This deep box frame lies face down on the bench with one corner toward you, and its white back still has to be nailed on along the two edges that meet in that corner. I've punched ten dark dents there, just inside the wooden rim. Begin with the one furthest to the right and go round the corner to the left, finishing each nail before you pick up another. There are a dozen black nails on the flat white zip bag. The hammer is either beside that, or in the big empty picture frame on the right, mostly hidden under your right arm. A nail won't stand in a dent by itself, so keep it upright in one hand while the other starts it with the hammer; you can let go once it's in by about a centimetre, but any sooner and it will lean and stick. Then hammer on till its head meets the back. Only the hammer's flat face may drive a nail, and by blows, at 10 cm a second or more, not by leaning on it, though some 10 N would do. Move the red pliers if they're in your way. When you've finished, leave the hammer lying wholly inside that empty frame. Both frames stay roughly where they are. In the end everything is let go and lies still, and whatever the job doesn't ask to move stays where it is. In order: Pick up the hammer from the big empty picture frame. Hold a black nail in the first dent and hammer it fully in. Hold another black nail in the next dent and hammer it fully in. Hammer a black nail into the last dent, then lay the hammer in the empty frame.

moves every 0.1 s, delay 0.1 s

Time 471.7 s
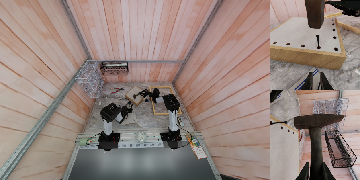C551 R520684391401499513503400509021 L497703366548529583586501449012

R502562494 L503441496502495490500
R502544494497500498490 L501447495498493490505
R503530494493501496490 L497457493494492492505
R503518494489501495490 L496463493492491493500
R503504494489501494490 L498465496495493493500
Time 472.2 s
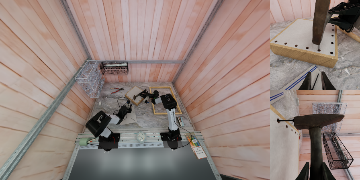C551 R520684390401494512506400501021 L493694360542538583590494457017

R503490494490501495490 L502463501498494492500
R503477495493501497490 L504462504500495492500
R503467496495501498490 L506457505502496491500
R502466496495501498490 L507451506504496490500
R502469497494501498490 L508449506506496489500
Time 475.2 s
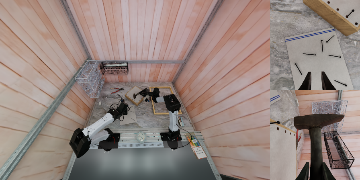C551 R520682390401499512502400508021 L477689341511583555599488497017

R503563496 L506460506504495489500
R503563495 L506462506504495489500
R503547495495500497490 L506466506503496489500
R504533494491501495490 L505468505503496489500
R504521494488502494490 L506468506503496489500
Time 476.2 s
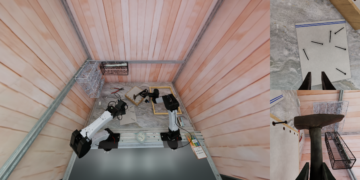C551 R520679390401498512503400505021 L471686336506591541599489510017

R503468497495501498490 L506477510503496491500
R502500499494501498490 L507478511504496491500
R501528502494501498490 L507478511504496491500
R501550503495501498490 L507478512504496491500
R501564503495501498490 L508479513504496491500
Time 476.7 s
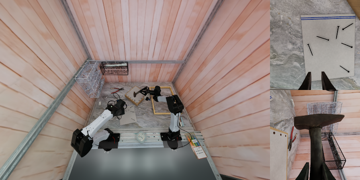C551 R520668389401498512503400505021 L468688333503594533598491517017

R501572501495501498490 L509481515504496491500
R502571499496501499490 L510482516504496491500
R503567497 L510483517504496491500
R503564496 L510482517504495491500
R503564495 L510483518504495492500
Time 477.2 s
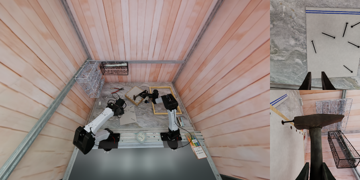C551 R520686390401498513503400506021 L466691333502597524597493523017

R503549495495500497490 L510483518504495492500
R504534495490501495490 L510484519504496492500
R504523495487501494490 L510485519504496492500
R504509494487501493490 L510485520504496492500
R504494494489501494490 L510486520504496492500
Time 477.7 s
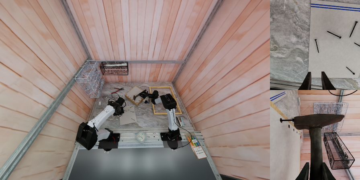C551 R520685390401496512505400502021 L465694333500599514596495529017

R504481494491501496490 L510486520504495493500
R504469496494501497490 L511487520504495493500
R503467496495501497490 L511487521504495493500
R503469497494501497490 L510488521504495493500
R502500499494501498490 L509488521504495493500
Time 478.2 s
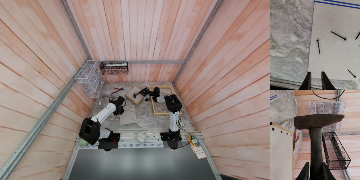C551 R520672389401499512502400505021 L464697333500600507594498534017

R501527501495501498490 L509489520504495494500
R501551502495500498490 L509489520503495494500
R501565502495500498490 L510490520503495494500
R501573500495500498490 L509490521503495494500
R502571498496500499490 L509491520503495494500
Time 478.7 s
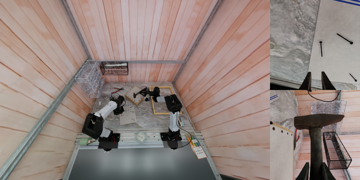C551 R520679390401500513501400508021 L463701334499600498592501539017

R503566496 L509491520503495494500
R503563495 L509492519502495495500
R503565495 L509492519502495495500
R503551495494500497490 L508492519502495495500
R504536495490501494490 L508493519503495495500
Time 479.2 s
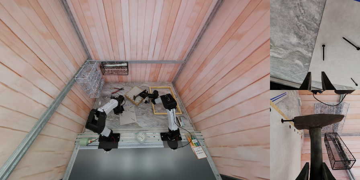C551 R519686391401494511506400498021 L463704335499599489590505543017

R505524494487502492490 L508493519503495495500
R505510494487502492490 L509494518505496495500
R505497494488502493490 L509494519506497495500
R504486495491501495490 L509494519508497495500
R504486496494501497490 L509494519508498495500
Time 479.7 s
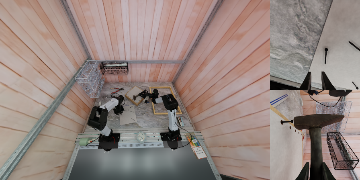C551 R520684390401500512501400505021 L463706335500599485589507545017

R503488496495501498490 L509494519509498495500
R503493496494500498490 L509495518508498495500
R503495497494500498490 L508496517508498496500
R502493497495500498490 L508495518508498496500
R502491497497500498490 L508494518508498496500
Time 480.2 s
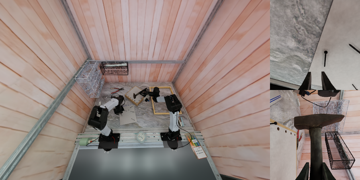C551 R520675389401502513499400508021 L463708335500599485589507545017

R502492498 L508493518508498496500
R502492499 L508493518508498496500
R501493499 L508494517508498496500
R501493499 L508494517508498496500
R501492499 L508493517508498496500
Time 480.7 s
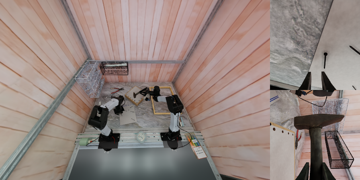C551 R520672390401503514498401510021 L463709335500599485589507545017

R501493499 L508492517508498496500
R501494499 L508492518508498496500
R501497498 L508492517507498496500
R501498498 L507491516507498496500
R501498498 L506491514506499497500
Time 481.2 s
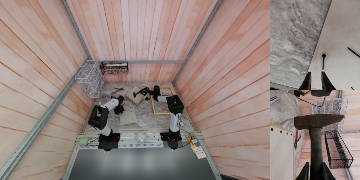C551 R520671390401504514498401510021 L464709337502599488588504547017

R501498498 L505492511505499497500
R501498498 L503494506503500498500
R501499498 L501496502
L500497501
L500497501
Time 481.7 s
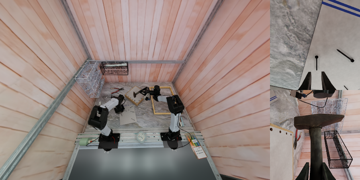C551 R520670390401503514498400510021 L465708340504600491588500548017

hold
hold
hold
hold
hold
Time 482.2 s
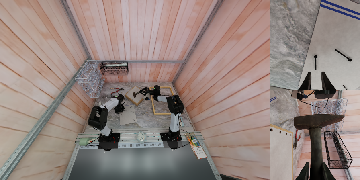C551 R520670389401503513498400510021 L465707340505600492588500548017

hold
hold
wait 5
R501516501499500501490
R502531501499500503490
R502540501499500503490
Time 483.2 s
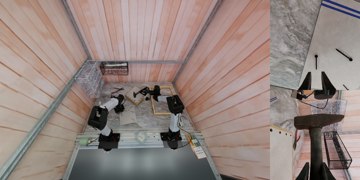C551 R520669389401501513499400507021 L465707340504600492588500548017

R500556501496500502490
R500563501495501501490
R501562502496501501490
R501560501497501500490
R501559501
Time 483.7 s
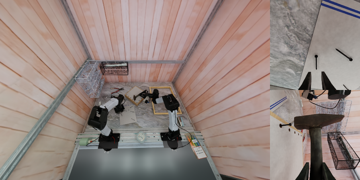C551 R520687389401499512502400509021 L465707340504600492588500547017

R501561501
R501546501494502498490
R502531500490503496490
R502518500487504495490
R502504501487504495490
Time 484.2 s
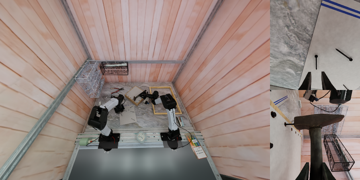C551 R520686388401495509505400501021 L465707340504600492588500547017

R502490501488503495490
R502476503492503497490
R501465503494503498490
R501462503495503498490
R501465504494503498490
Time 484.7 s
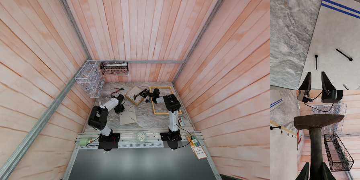C551 R520676387400498510503400506021 L465707340504600492588500547017

R500495506495503498490
R499523508495503498490
R499547509495503498490
R500561509494503498490
R500570508495503499490
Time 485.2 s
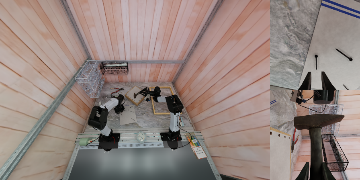C551 R520674387400499510502400507021 L465707340504600492588500547017

R500569506496503499490
R501564504497503500490
R501560503498503500490
R501560503499503500490
R501545503495503498490
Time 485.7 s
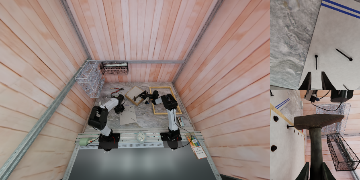C551 R520687388400495508505400502021 L465707340504600492588500547017

R502530503490504496490
R502517503487505494490
R502504503487505494490
R502489503488505495490
R502475505492505496490
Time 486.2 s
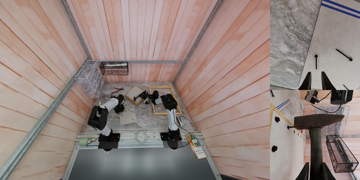C551 R520686387400498508502400506021 L465707340504600492588500547017

R502465506494505497490
R501463505495505498490
R500466506494504498490
R500497508494504498490
R500525510494504498490
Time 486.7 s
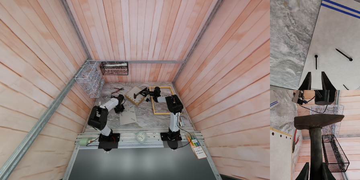C551 R521669386400499509502400506021 L465707340504600492588500547017

R500547510494504498490
R500561510494504498490
R500570509494504498490
R500570506496504499490
R501565505498504499490
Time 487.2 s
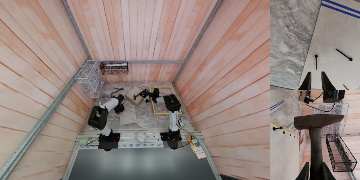C551 R520684388400501509500400509021 L465707340504600492588500547017

R501561504499504500490
R501560504499504500490
R501544504495504498490
R502530504490505496490
R502516504487506494490
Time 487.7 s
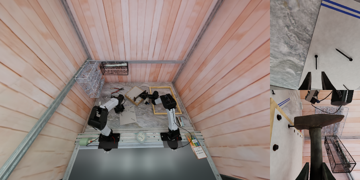C551 R520688388400495507505400499021 L465707340504600492588500547017

R502502504487506494490
R502488504489505495490
R502475505492505496490
R501466505494505497490
R501464505495504498490
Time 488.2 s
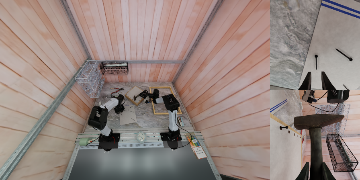C551 R520681387400500509501400506021 L465707340504600492588500547017

R501466506494504498490
R501496508494504498490
R500523509495504498490
R499545509495504498490
R499560509495503498490
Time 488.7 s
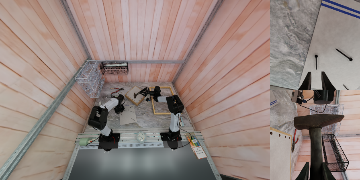C551 R521671387400500510501400505021 L465707340504600492588500547017

R500570508494503498490
R500571506495504498490
R501566504497503499490
R501561504499503500490
R501560504500503500490
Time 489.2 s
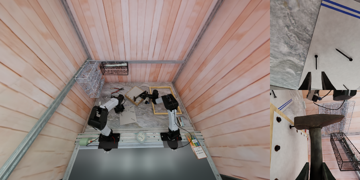C551 R520688388400500510501400507021 L465707340504600492588500547017

R501543503496503498490
R502529503491505496490
R502516503487506494490
R502502503487506494490
R502488503489505495490
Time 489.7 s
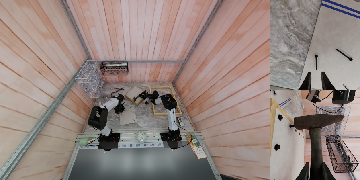C551 R520688388400499509501400504021 L465707340504600492588500547017

R502474505492505496490
R501465505495504497490
R501463504495504498490
R500465505495503498490
R500495507495503498490
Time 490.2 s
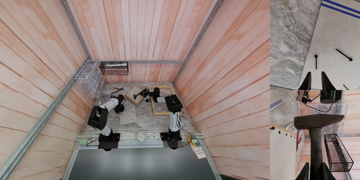C551 R521673387400501510500400507021 L465707340504600492588500547017

R500522509495504498490
R500545508495503498490
R499561508494503498490
R500571507494503498490
R500572505495503498490
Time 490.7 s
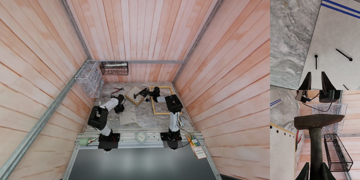C551 R520680388401502510499400508021 L465707340504600492588500547017

R501566504497503499490
R501561504499503500490
R501559503500503500490
R501543502496503498490
R501528502491504495490
